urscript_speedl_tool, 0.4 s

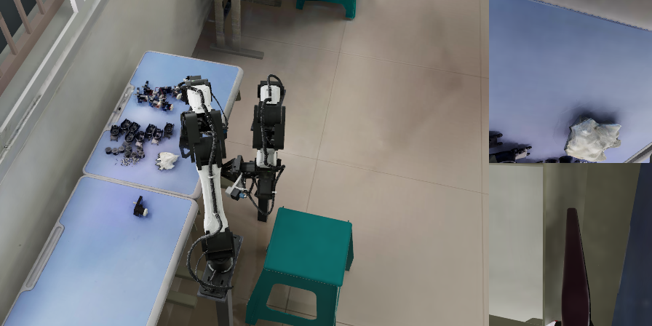R -89 1564 1106, -97 20 12, -21 -98 -2, 11. L -189 1393 1093, -32 94 -8, 4 -8 -100, 93. Camera 1605, 0 81 59, 100 0 0

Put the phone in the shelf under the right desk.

speedl(in_tool([-0.005, -0.007, 0.054, -0.01, -0.15, 0.04]), a=5) # right
rq_move(255) # right
speedl(in_tool([-0.021, 0.025, 0.008, 0.01, 0.00, 0.01]), a=5) # left
rq_move(0) # left
